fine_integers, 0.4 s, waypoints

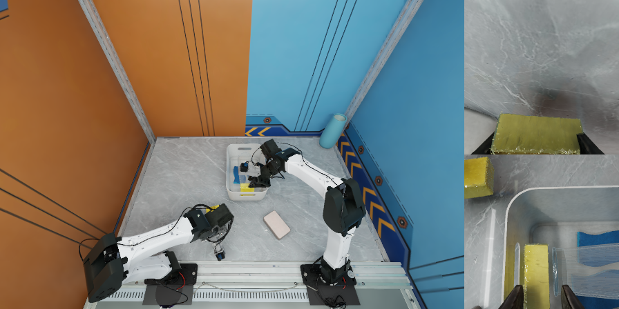R 339 -17 131, 0 59 -81, 100 0 0, 35. L 157 139 69, 32 -8 -94, -33 92 -20, 59. Camera -113 56 881, 64 1 -77, 1 -100 -1
33921,-1663,13122,-18563,-18595,-6070,3454,15715,13859,6870,-5263,27776,-2062,5854

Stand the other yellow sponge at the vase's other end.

29835,-5675,17438,-21944,-16240,-6512,3462,19954,12043,11681,-9751,26075,-5825,5128
